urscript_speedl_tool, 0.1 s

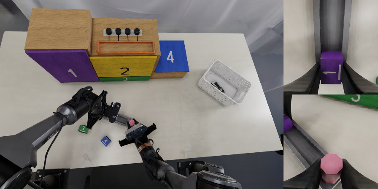R 15 668 72, -36 57 74, 89 0 45, 24. L -128 676 121, 0 100 2, -32 1 -95, 26. Camera 707, 8 95 30, 100 -9 0

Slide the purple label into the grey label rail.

speedl(in_tool([0.000, 0.000, 0.000, 0.00, 0.00, 0.00]), a=5) # right
rq_move(255) # right
speedl(in_tool([0.004, -0.002, 0.000, 0.00, 0.00, 0.00]), a=5) # left
rq_move(255) # left
